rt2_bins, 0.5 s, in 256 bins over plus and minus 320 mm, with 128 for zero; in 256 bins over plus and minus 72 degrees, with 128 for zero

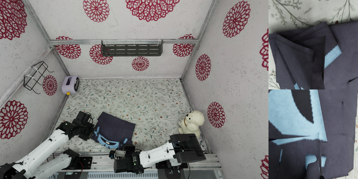R 84 -11 56, 68 33 -65, 72 -15 68, 12. L 174 210 78, 28 -22 -94, 86 -37 34, 11. Camera -130 -67 875, 65 -1 -76, -1 -100 0

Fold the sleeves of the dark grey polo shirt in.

0 127 128 127 127 128 128 255 127 128 127 129 127 127 255
